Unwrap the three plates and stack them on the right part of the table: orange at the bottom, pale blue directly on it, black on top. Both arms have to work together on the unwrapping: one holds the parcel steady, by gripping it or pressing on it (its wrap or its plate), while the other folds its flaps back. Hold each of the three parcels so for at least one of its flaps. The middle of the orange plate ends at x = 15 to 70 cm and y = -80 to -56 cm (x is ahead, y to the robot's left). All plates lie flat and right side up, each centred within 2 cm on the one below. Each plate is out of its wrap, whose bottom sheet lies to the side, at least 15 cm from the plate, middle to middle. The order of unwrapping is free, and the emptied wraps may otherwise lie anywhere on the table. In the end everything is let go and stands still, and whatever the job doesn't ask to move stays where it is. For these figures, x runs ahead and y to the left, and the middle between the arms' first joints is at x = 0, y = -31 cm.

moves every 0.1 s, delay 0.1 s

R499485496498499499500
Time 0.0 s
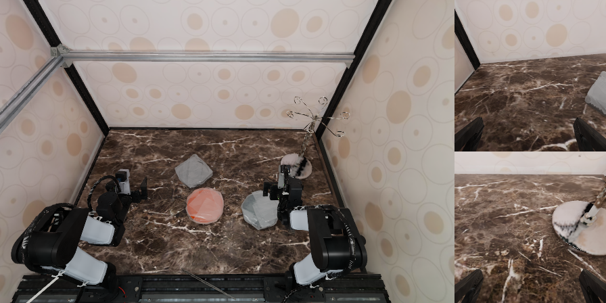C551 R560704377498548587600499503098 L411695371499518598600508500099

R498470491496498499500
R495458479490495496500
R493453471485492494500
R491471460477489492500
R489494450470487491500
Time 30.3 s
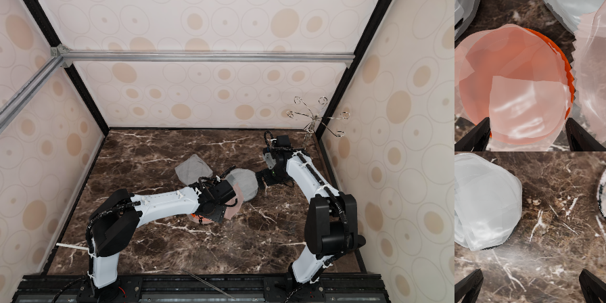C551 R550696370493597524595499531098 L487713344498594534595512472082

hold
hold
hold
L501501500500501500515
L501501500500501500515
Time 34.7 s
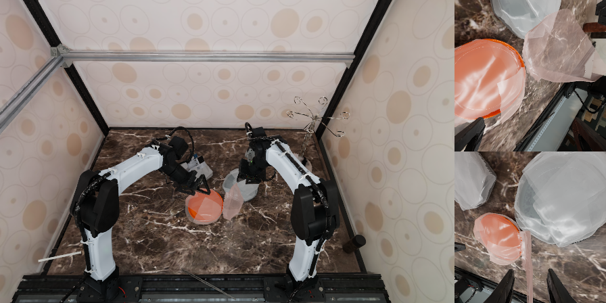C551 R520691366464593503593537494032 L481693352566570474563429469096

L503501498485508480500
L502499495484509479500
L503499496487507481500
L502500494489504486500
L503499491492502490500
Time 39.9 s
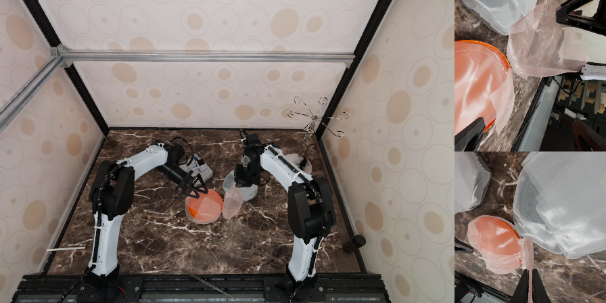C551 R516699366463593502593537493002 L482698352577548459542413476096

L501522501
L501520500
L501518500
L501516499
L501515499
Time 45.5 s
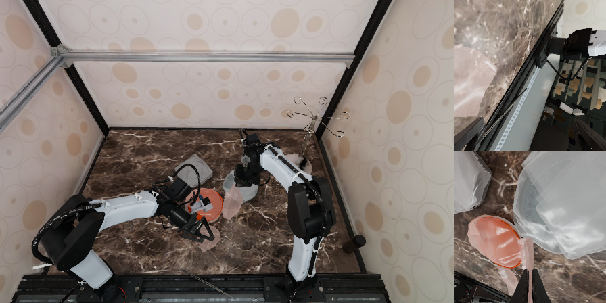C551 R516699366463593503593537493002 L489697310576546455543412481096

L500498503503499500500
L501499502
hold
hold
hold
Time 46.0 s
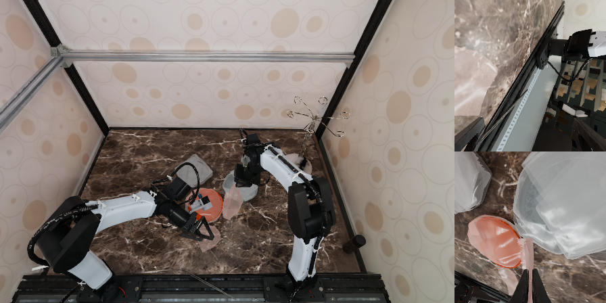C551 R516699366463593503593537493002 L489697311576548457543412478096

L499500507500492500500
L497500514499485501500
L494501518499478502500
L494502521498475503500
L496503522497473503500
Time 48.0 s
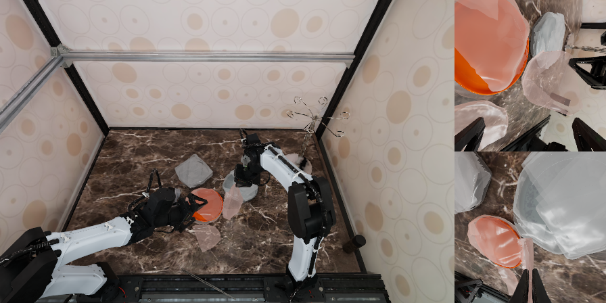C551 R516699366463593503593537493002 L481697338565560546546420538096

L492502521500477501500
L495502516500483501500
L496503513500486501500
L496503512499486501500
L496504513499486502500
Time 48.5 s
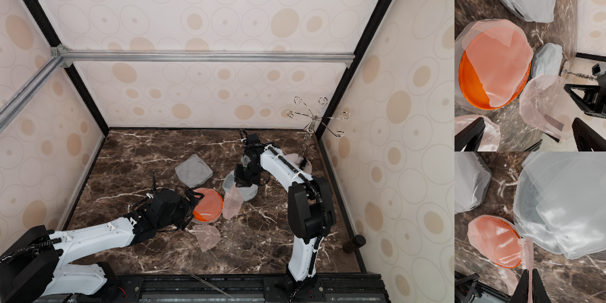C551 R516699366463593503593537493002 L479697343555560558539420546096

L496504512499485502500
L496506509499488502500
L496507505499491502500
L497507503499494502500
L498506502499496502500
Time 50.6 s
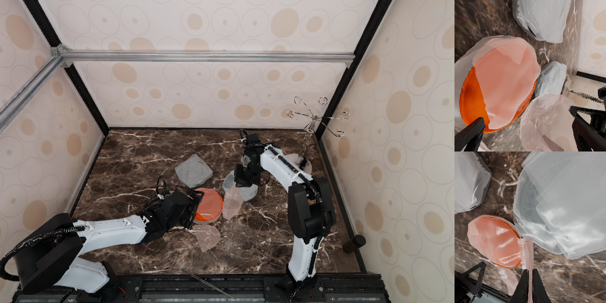C551 R516699366463593503593537493002 L479704347544563565534422552096

L498511498
L498510498
L498511498
L498509498
L498507498
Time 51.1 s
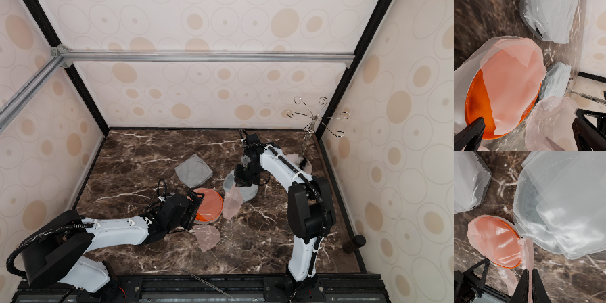C551 R516699366463593503593537493002 L479708347544563565534422552096

L498504498
L498504498
L497505497
L497505497
L497504497
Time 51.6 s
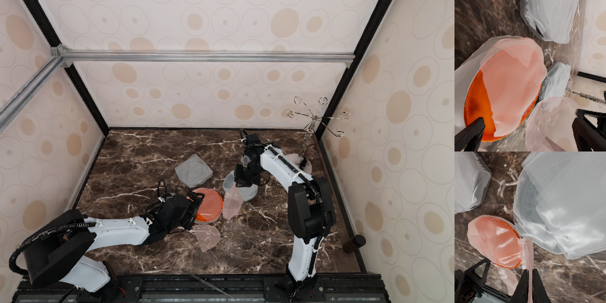C551 R516699366463593503593537493002 L479708347544562565533421552096

L499502499
hold
L507500510
L513500520
L513496519
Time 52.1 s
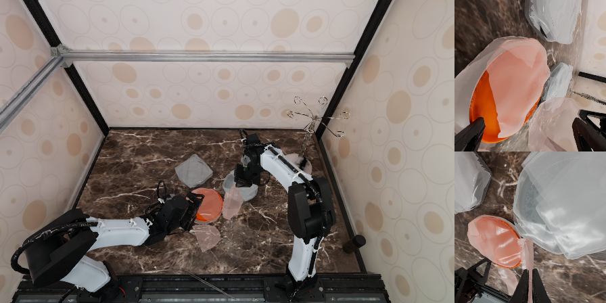C551 R516699366463593503592537493002 L480710348544562565534422552096

L510490513
L504485507
L502484505
L499486500
L496488496
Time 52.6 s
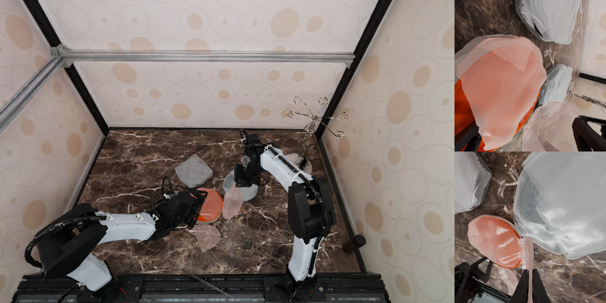C551 R516699366463593503592537493002 L481709351544563565534422553096

L498492498
L499499500
L502501504
L504500507
L504492509
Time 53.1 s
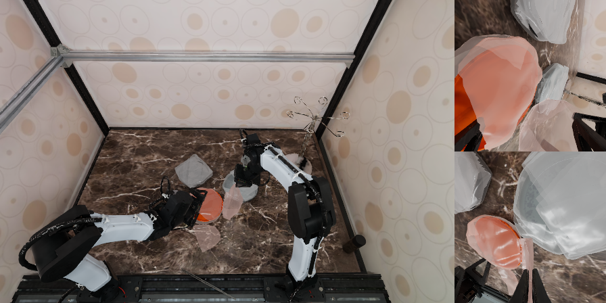C551 R516699366463593503592537493002 L481708351544562565533422552096

L505480511
L505468514
L503463514
L502456520
L501453524
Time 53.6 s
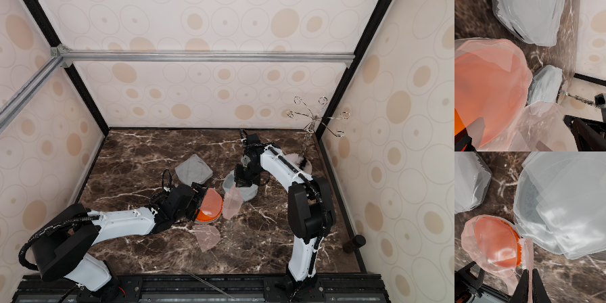C551 R516699366463593503592537493002 L483700356544561566532421552096

L501457530
L501462533499502503500
L501474535498503503500
L502486537497503504500
L500498525496503504500
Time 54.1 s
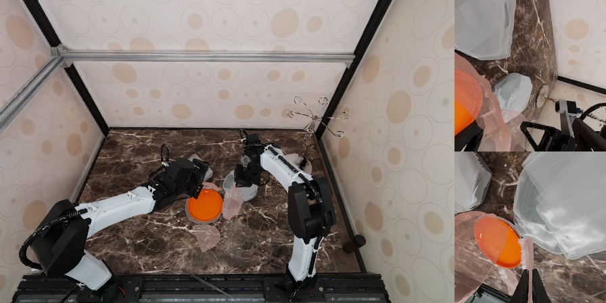C551 R516699366463593503592537493002 L485685371545558568529419550096

L501500526496504504500
L502499528497504503500
L502497524499503502500
L501499521499503501500
L501501519499503501500
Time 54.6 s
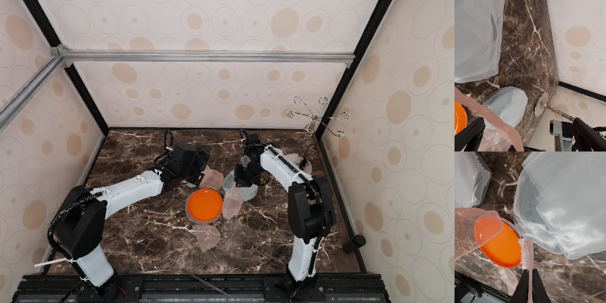C551 R516699366463593503592537493002 L485686382543561566532421553096

L501496511500503501500
L499492499
L499490493
L498480486
L494471480
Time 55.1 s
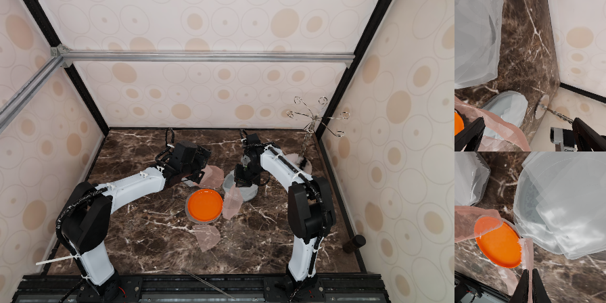C551 R516699366463593503592537493002 L485687385543562565532422553096

L494472482
L496479487
L497491492
L497499494498501502500
L497497495
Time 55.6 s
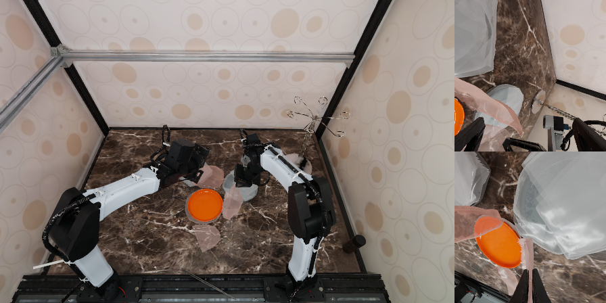C551 R516699366463593503592537493002 L484680382544561566532421552096

L497497495
L498495496
L499493498
L500492499
L501494500
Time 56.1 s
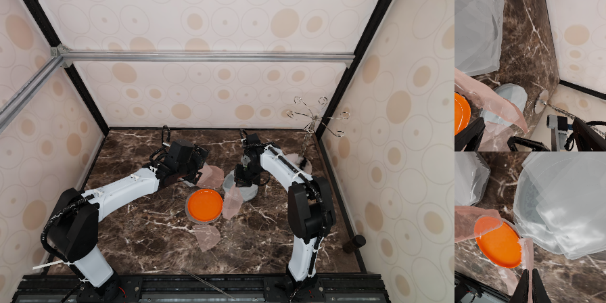C551 R516699366463593503592537493002 L483681381543563565533422553096

L501496501
L501497501
L502497501
L501497501
L501497501
L501497501
L501497501
L501497501
L501498501
hold
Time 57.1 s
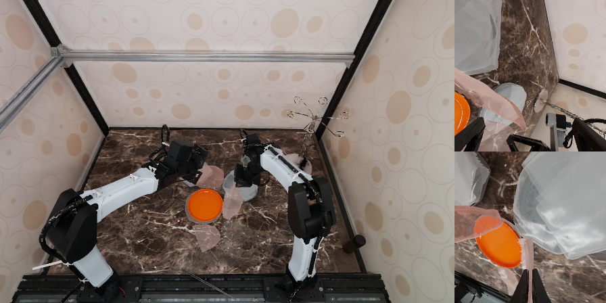C551 R516699366463593503592537493002 L484680380544562565534422553096

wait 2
R500500500500500500524 L493490504499498501500
R500500499500500500524 L486482508497496501500
R500498499500500500515 L474481514495493503500
R501497499 L462490517492491505500
R501495500 L458502515489490506500
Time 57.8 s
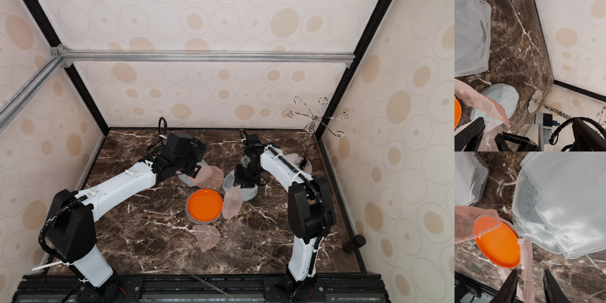C551 R517699365463593502593537493025 L480670385541562567531421553096

R503490500 L458516513487490507500
R504485500 L459526513485491507500
R503482501 L464533513485492507500
R505474503503500501500 L470542511486493507500
R507466505504500501500 L476547507487495506500
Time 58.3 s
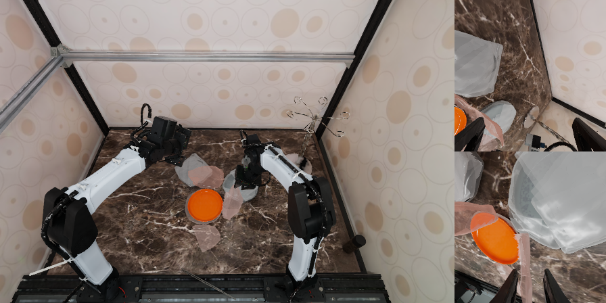C551 R517699364464593499593536492025 L466669392531568566527427563096

R511463511507494498500 L485540503490497505500
R514461515509488494500 L490532501492498504500
R512469515511482490500 L494527499493499503500
R511481512510479487500 L495525498494499503500
R507494505508477484500 L495525498494499503500
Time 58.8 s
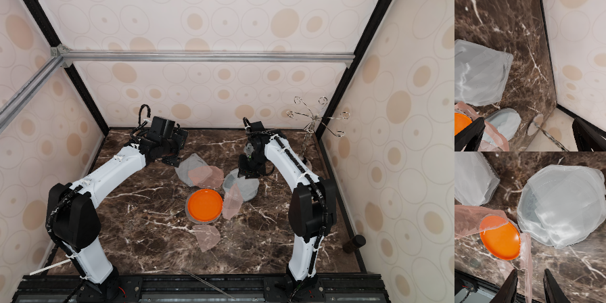C551 R521687370469595506595531502025 L462674394528572564526430567096

R504498502508477483500 L495525498494499503500
R495496499509476483500 L495524498494499503500
R491494498511475484500 L495519498495499502500
R488495496511476484500 L497510498497499502500
R486496495512477484500 L498502499
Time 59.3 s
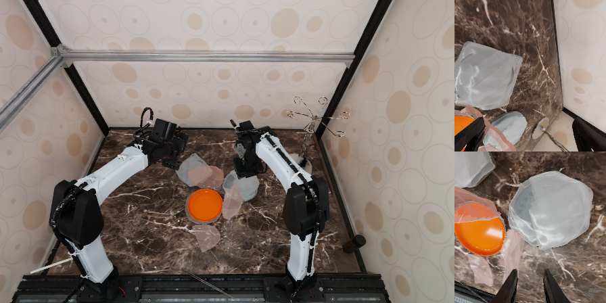C551 R520687369486599507595511530025 L461680393526576560527435571096

R482498491512477484500
R479499487512477484500
R475499484513478485500
R472496483514478486500 L500498501
R470494482514480488500 L500498501
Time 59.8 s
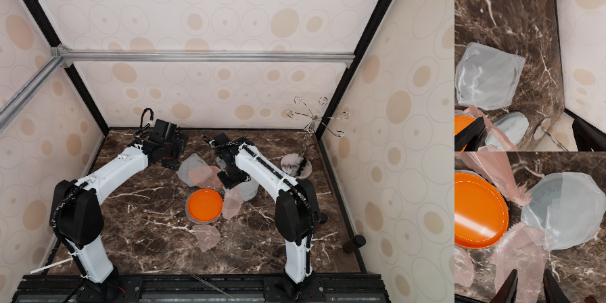C551 R510691361504599513582489557025 L461680393525576559528435571096

R470493482514481489500 L500498501
R476492487513486492500 L501498501
R476494487512487493500 L501498501
R475497486511488493500 L501498500
R471500482511488492500 L501498500
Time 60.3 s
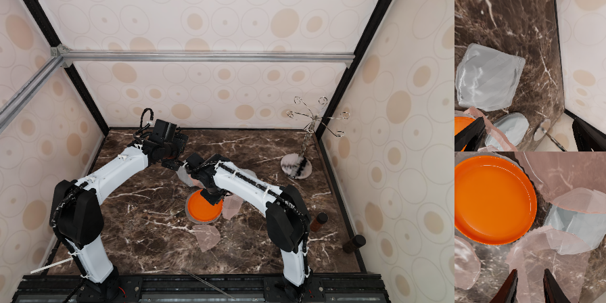C551 R497693352513596526563472572025 L461680393525576560528435571096

R468505479510488492500 L501498501
R469511479508490491500 L501498501
R469513481508491492500 L501498501
R477506490507495495500 L501498501
R477504491508496497500 L500498501
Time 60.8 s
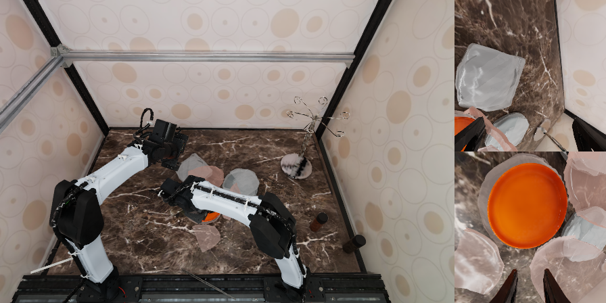C551 R485698340519592535545460580025 L461680393525576560528435571096

R477503492508497498500
R477505491507496498500
R478507490506496498500
R483503494505497499500
R486502499505499501500
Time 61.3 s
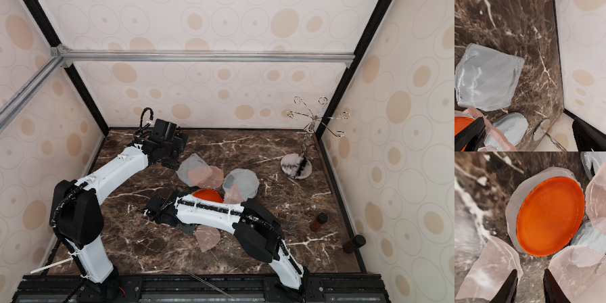C551 R477703335521589541536454581025 L461680393525576560528435571096

R489501501505500502500
R490502502504500502500
R490504501504500501500
R491505500504499501500
R491506500503499500500
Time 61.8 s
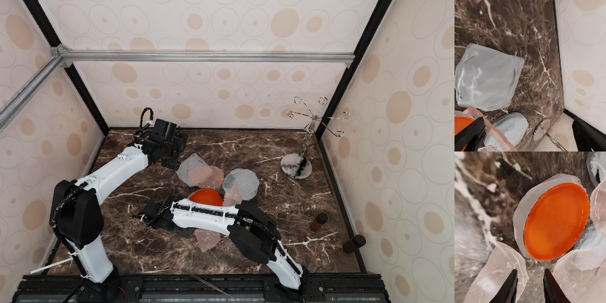C551 R475706334521588542536453581025 L461680393525576560528435571096

R491505500503499501500
R494504500503500500500
R495501501503500501500
R496499501503500501500
R496498502503500501500
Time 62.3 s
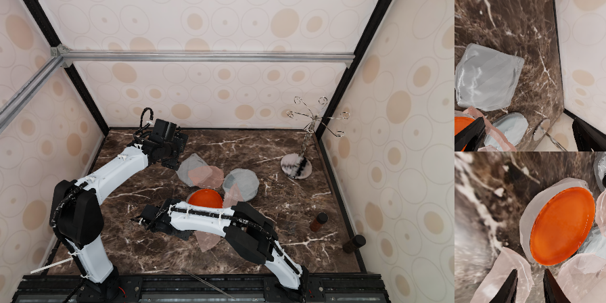C551 R474708333521588543535452581025 L461680393525576560528435571096

R497498501
R497498501
R498499501
R498499501
hold
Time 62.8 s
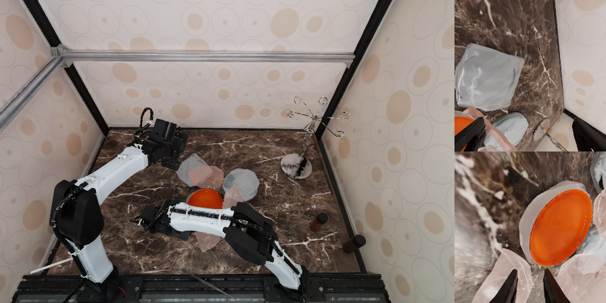C551 R473707333520587545535451580025 L461680393525576560528435571096

hold
hold
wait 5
R500509505
R501517509
R502519510
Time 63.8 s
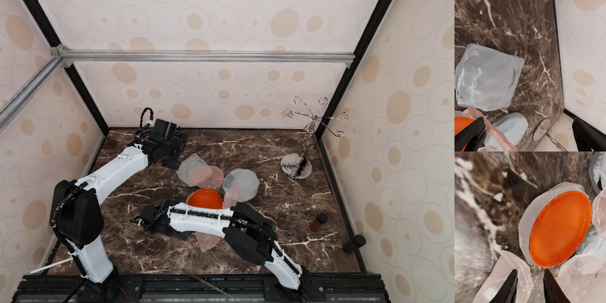C551 R472708334519587546536450579025 L461680393525576560528435571096

R506522509
R508520511
R508517511
R506514509
R506513507
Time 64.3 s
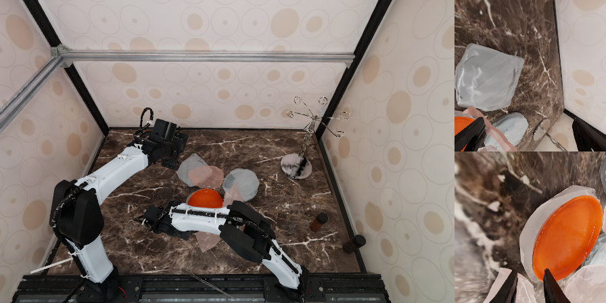C551 R473714336519587546537450579025 L461680393525576560528435571096

R506513506
R508513506499498498500
R507511506
R508510506
R507509506
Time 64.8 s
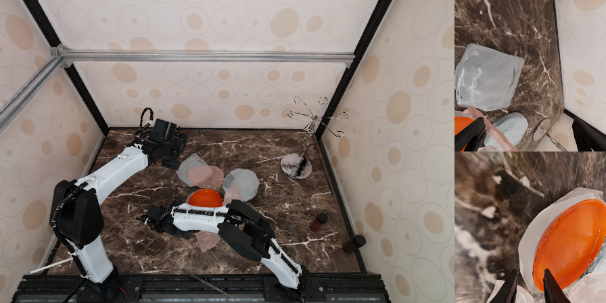C551 R473717338518587546536450579025 L461680393525576560528435571096

R507509504499499497494
R507507503499499497494
R507506502499499497488
R506504502499499498489
R506504502499499498491
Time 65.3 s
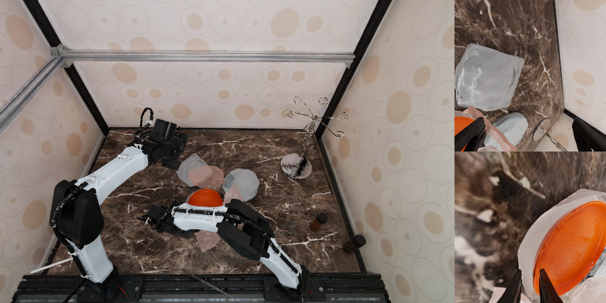C551 R473718339519586547536450579011 L461680393525576560528435571096

R506504502499499498493
R506504500498499498495
R504504498
R504504497
R504503497
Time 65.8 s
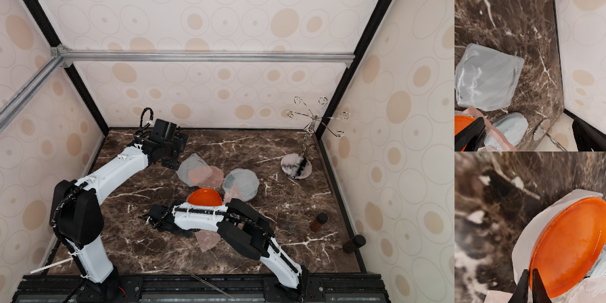C551 R474719340519586548535449578003 L461680393525576560528435571096

R504503497497500499504
R503503497
R504502497
R503502497
R503502497
R503502497
R503502497
R503502497
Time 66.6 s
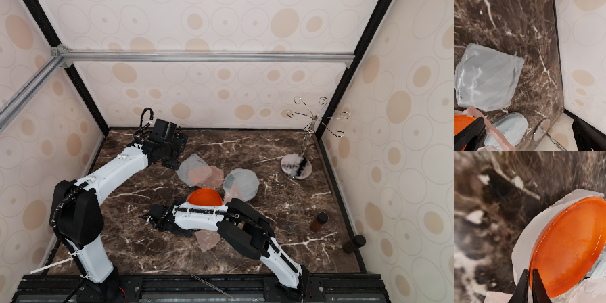C551 R474719340519586547535449579003 L461680393525576560528435571096

R503502497
R503502497
R503502497
R503502497
R503502497
R503499497497500494500
R503495497495500490500
R503492497493500485500
R503491498493500483500
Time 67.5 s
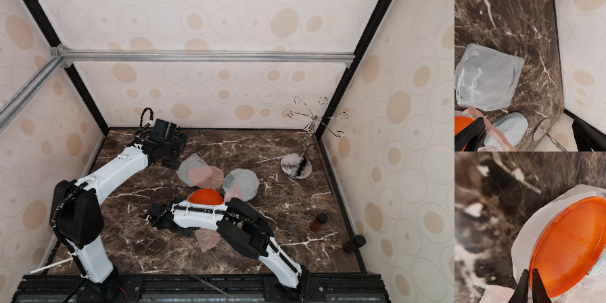C551 R475718339524587544533450581003 L461680393525576560528435571096

R506491496494500484500
R510491495495499487500
R514493493497499491500
R515494493499499494500
R510492495502499500500
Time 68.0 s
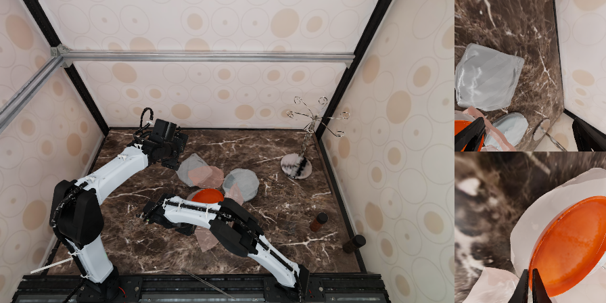C551 R478716338538585537525453584003 L461680393525576560528435571096

R509488495503500504500
R500479498506500512500
R491471502510499519500
R484462507513499523500
R478454512516499526500
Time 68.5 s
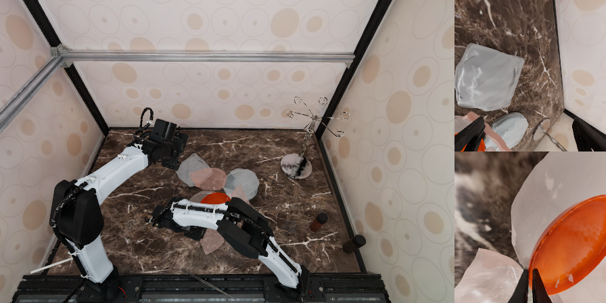C551 R487716332539586533525456586003 L461680393525576560528435571096

R473457517517499523500
R474466518515499518500
R476475517513500512500
R480480516512500510500
R481479515512500509500
